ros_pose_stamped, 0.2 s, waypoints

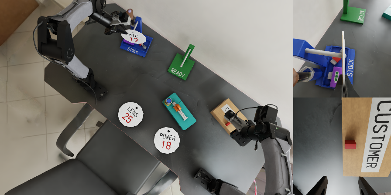R 255 -316 94, 0 0 -100, 97 -22 0, 50. L 307 394 137, 34 -66 -67, -90 -44 -2, 2. Camera -6 7 952, 15 12 -98, 63 -78 0
right_pose: {position: {x: 0.2555, y: -0.3156, z: 0.0936}, orientation: {x: -0.782, y: -0.623, z: 0.000, w: 0.003}}
right_gripper: {position: 0.0504}
left_pose: {position: {x: 0.3065, y: 0.3943, z: 0.1371}, orientation: {x: 0.773, y: -0.485, z: 0.351, w: 0.209}}
left_gripper: {position: 0.0022}

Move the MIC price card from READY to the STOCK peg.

right_pose: {position: {x: 0.2554, y: -0.3156, z: 0.0937}, orientation: {x: -0.782, y: -0.623, z: -0.001, w: 0.003}}
right_gripper: {position: 0.0501}
left_pose: {position: {x: 0.3094, y: 0.3954, z: 0.1371}, orientation: {x: 0.775, y: -0.483, z: 0.351, w: 0.209}}
left_gripper: {position: 0.0000}
